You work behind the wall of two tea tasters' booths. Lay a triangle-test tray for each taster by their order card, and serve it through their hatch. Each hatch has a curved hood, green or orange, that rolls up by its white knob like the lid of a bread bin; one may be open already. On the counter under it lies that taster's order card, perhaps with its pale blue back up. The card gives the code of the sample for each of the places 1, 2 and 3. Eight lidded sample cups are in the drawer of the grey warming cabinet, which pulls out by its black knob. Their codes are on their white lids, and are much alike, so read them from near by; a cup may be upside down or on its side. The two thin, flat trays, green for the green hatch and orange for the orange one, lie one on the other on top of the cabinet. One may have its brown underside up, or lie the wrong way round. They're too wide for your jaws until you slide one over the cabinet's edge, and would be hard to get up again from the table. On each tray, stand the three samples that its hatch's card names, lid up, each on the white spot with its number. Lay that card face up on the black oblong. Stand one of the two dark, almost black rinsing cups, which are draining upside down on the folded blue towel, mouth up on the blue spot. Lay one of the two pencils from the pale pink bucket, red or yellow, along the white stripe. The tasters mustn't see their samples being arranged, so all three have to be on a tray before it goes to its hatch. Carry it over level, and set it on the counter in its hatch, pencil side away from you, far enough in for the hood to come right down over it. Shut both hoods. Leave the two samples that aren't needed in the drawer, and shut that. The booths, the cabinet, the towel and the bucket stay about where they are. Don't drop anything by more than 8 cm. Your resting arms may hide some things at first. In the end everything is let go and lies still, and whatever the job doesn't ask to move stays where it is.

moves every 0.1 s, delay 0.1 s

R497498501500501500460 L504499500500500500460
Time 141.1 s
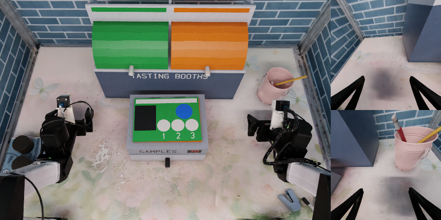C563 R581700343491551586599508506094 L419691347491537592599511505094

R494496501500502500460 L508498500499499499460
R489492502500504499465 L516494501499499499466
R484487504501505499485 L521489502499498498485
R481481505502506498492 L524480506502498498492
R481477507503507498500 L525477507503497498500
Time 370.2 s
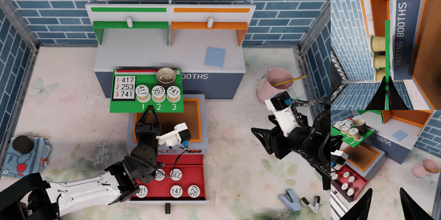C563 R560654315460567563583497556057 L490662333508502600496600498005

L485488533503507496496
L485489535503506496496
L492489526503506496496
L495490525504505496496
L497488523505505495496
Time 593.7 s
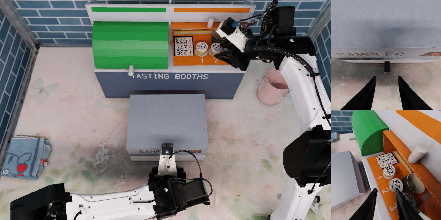C563 R538655377434558548547481586039 L498697299500573568600501499046

R500481518502531507500
R502481517502531507500
R503481515503532507500
R504481514503532507500
R504480513503532507500
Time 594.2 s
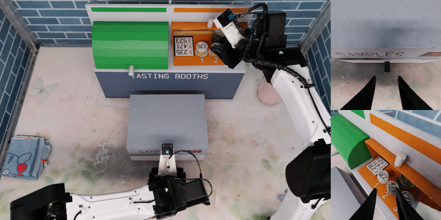C563 R536651380451557566573486567039 L498697299500573568600501499046

R505480513504533507500
R506481512503533506500
R507482510503533506500
R508481510504533506500
R509477510505533506500
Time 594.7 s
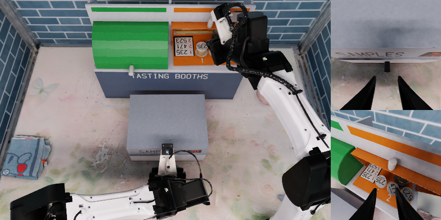C563 R534648382473557578591490539039 L498697299500573568600501499046

R509477510504533506500
R509481510503533506500
R504493518502527505500
R501506522500521503500
R500513523499516502500
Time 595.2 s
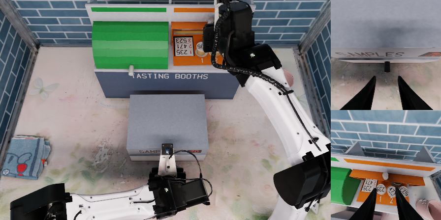C563 R534637385494551586599495509039 L498697299500573568600501499046

R502514520500511501500
R501510517501508501500
R501507515502505500500
R500504516503504501500
R499506516502504500500
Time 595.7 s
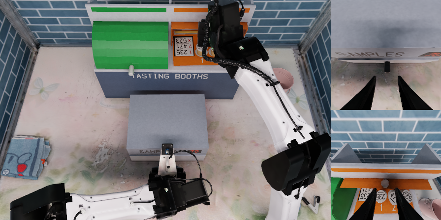C563 R533640390501552585600496501039 L498697299500573568600501499046

R499507517502504500500
R500507515502504500500
R502509512501504500500
R502508511501504500500
R502506511502504500500
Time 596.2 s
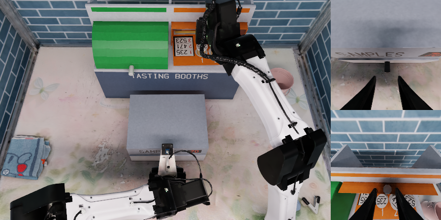C563 R532641392501552585600497501039 L498697299500573568600501499046

R502506510502504500500
R503506509502504500500
R502506509502504500500
R502506508502504500500
R501505508502503500500
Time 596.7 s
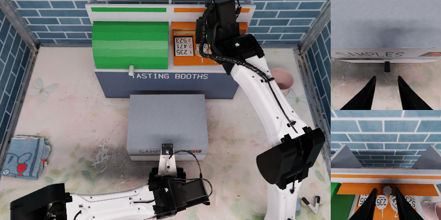C563 R532642393502552585600496500039 L498697299500573568600501499046

R501501506
R501498504
R500497502
hold
hold
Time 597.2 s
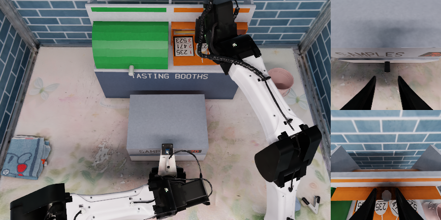C563 R533642395504550586600496498039 L498697299500573568600501499046

hold
hold
R500501499499499500495
R500501499499500500495
R499501499499499500494
R499501499499499500494
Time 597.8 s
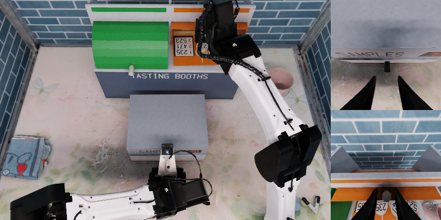C563 R533642395504550587600496498034 L498697299500573568600501499046

R500501499499499500494
R499501499499499500494
R499501499499499500494
R500501499499500500494
R500501499500500500494
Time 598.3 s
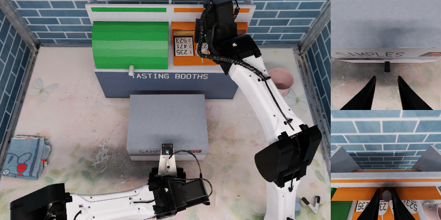C563 R532642395503550586600497498024 L498697299500573568600501499046

R500501500500500500494
R500501500500500500494
R500501500500500500494
R499501500500500500494
R499501500500500500495
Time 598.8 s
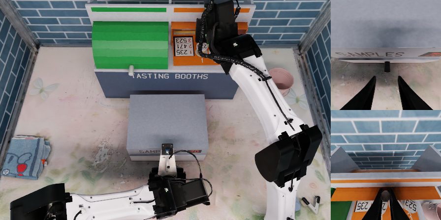C563 R533642395504550586600497498015 L498697299500573568600501499046

R500501500500500500495
R500501500500500500495
R500501500500500500507
hold
R499498497502500501500
R499495494505500501500
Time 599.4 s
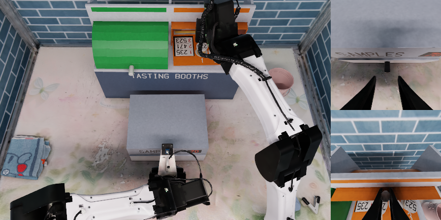C563 R533642395504550586600497497015 L498697299500573568600501499046

R498494487508500502500
R497492480510501502500
R497496472510501503500
R497500466509501503500
R497506462507501503500
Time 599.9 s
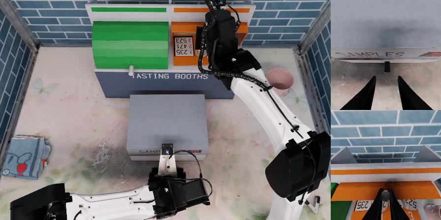C563 R533643390504540591600497497015 L498697299500573568600501499046

R497510463507501503500
R497516466507501503500
R497521469508501503500
R497525473507500503500
R497529477507500503500
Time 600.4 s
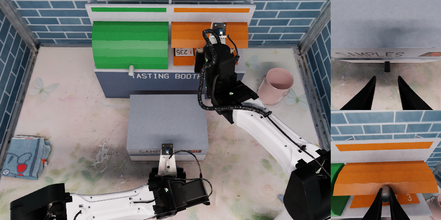C563 R533650378505530595600498496015 L498697299500573568600501499046

R498536480504500502500
R499543483
R499541487
R499545490495499499500
R499547492493499498500
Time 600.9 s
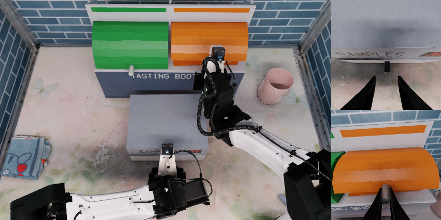C563 R532658371504520598600501495015 L498697299500573568600501499046

R500550494492499497500
R500548495490499497500
R500547496489499496500
R498545496488498495500
R499543496487498495500
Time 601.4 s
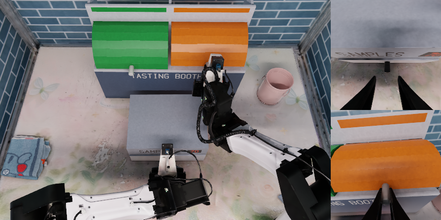C563 R532664370504519598600502495015 L498697299500573568600501499046

R499542495486498494500
R499534495486498494500
R500527495486498493500
R499523495487498494500
R499515497490499495500
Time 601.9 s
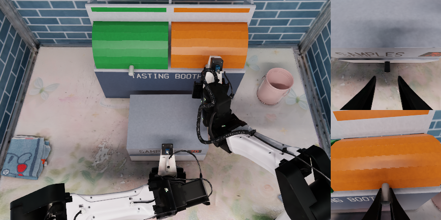C563 R532667369504523597600501496015 L498697299500573568600501499046

R499510498492499496500
R500507498494499497500
R500507498494499497500
R500506498495499498500
R500507498495499498500
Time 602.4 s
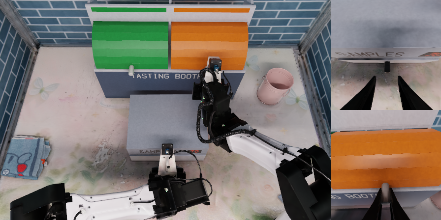C563 R532669369504526596600499496015 L498697299500573568600501499046

R500507498495499498500
R499507498495499498500
R499506498496499498500
R499506498497499498500
R500506498
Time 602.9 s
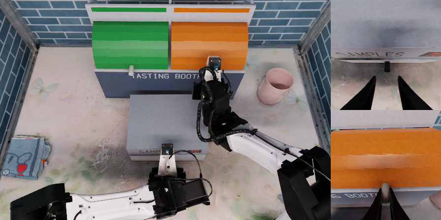C563 R532669369504528596600498496015 L498697299500573568600501499046

R500506498
R501506499
R501506498
R500506498
R500505498
R501505499
R501505499
R500504499
R500504499
R500504499
R500504499
R500504499
R500504499499500500540
R500504499499500500540
R501494502502501501540
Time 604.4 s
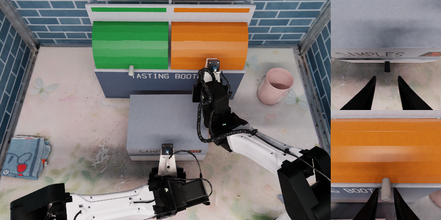C563 R532674367503534594600495499043 L498697299500573568600501499046

R500478507507502504540
R499476508509503504531
R499476508508502504511
R499477508508502504500
R500482506507502503500
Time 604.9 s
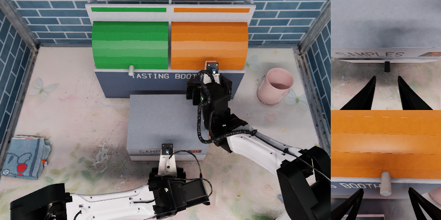C563 R532674367503535594600494499093 L498697299500573568600501499046

R500489503504502502500
R502495497
R502497493
R501494484499501500500
R501491475
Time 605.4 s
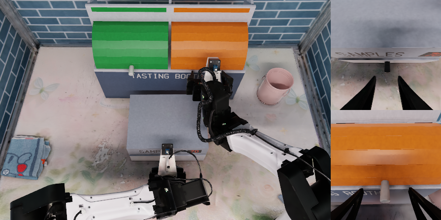C563 R533670368504530595600496497093 L498697299500573568600501499046

R501488468497500499500
R504489466496500498500
R505485465495500498500
R505483463495500498500
R504489471496500499500
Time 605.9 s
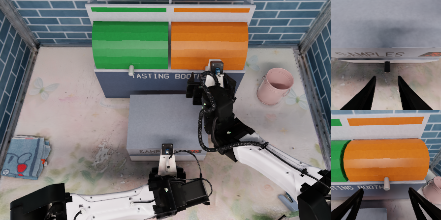C563 R531660359504527596600498497093 L498697299500573568600501499046

R504497480496500499500
R505510488495500498500
R504516491494500497500
R503514492495500497500
R503513492495500498500
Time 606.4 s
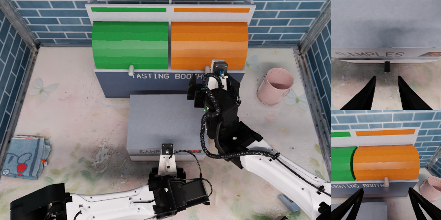C563 R532654355503527596600499497093 L498697299500573568600501499046

R502512492495500498500
R502512492496499498500
R502510493497499498500
R501506496
R500501498
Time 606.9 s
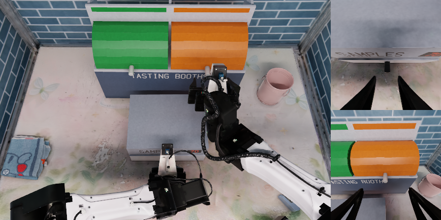C563 R532658353504530595600497497093 L498697299500573568600501499046

R499499499
R499498500
hold
hold
hold
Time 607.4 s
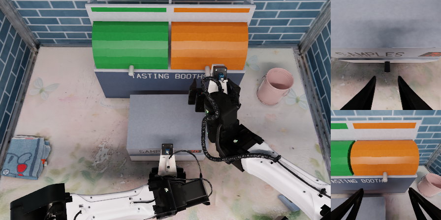C563 R532658353504530595600496497093 L498697299500573568600501499046

hold
hold
hold
hold
hold
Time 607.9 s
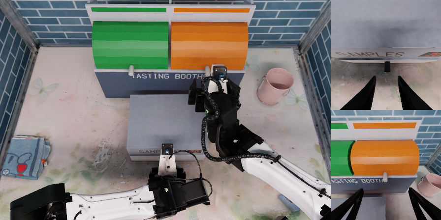C563 R532658353504530595600496497093 L498697299500573568600501499046

hold
hold
hold
hold
hold
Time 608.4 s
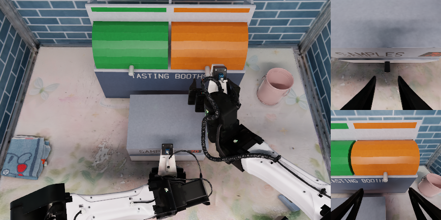C563 R532658353504530595600496497093 L498697299500573568600501499046

done
